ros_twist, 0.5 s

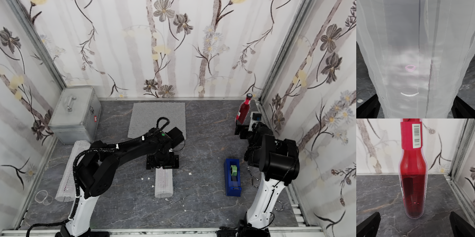R 502 -408 93, 98 0 -19, 0 -100 -2, 94. L 287 6 32, 0 -1 -100, 3 -100 1, 93. Camera -120 -48 891, 63 -1 -78, -1 -100 1

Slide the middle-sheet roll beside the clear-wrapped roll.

right_twist: {linear: {x: 0.000, y: 0.000, z: 0.000}, angular: {x: 0.00, y: 0.00, z: 0.00}}
right_gripper: {position: 0.094}
left_twist: {linear: {x: 0.000, y: 0.002, z: -0.006}, angular: {x: 0.01, y: 0.01, z: 0.01}}
left_gripper: {position: 0.042}
